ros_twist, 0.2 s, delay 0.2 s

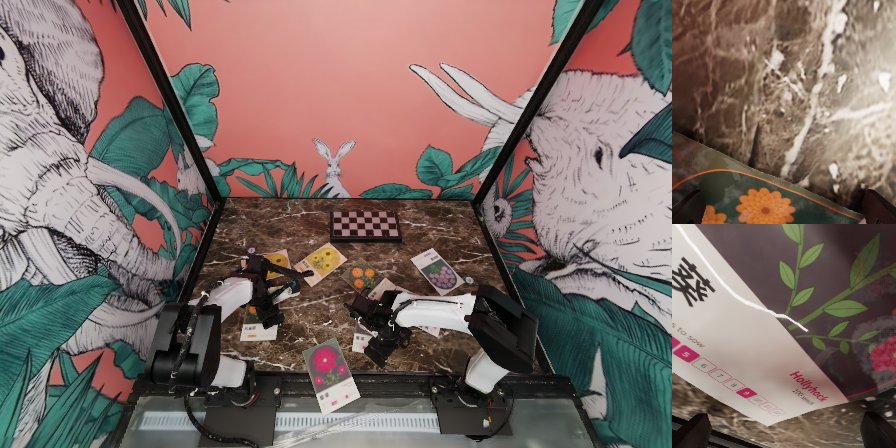R 105 -101 18, -14 -13 -98, 70 -72 0, 89. L 233 255 17, 15 -18 -97, -90 -44 -5, 94. Camera -124 61 883, 64 0 -77, 0 -100 1

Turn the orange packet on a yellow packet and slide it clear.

right_twist: {linear: {x: 0.000, y: 0.000, z: 0.000}, angular: {x: 0.00, y: 0.00, z: 0.00}}
right_gripper: {position: 0.090}
left_twist: {linear: {x: -0.028, y: 0.042, z: 0.000}, angular: {x: 0.00, y: 0.02, z: -0.62}}
left_gripper: {position: 0.094}
